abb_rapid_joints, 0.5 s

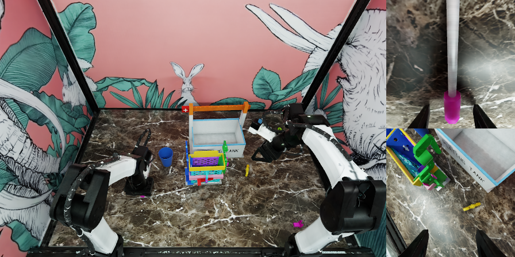R joints 2 92 83 -69 -29 -43, 320 -207 204, 16 50 -85, 76 -61 -22, 59. L joints -13 94 47 -44 0 -9, 239 246 17, -2 0 -100, -8 -100 0, 51. Camera -136 48 887, 64 -1 -76, 0 -100 1
T_ROB_R: MoveAbsJ [2.3,91.6,83.2,-69.3,-29.1,-42.8], vmax, fine, tool0;
T_ROB_R: g_MoveTo 59.1;
T_ROB_L: MoveAbsJ [-13.1,93.8,47.3,-44.0,-0.3,-9.0], vmax, fine, tool0;
T_ROB_L: g_MoveTo 51.0;

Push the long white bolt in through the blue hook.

T_ROB_R: g_MoveTo 59.7;
T_ROB_L: MoveAbsJ [-13.1,93.8,47.0,-43.9,-0.3,-9.0], vmax, fine, tool0;
T_ROB_L: g_MoveTo 11.2;
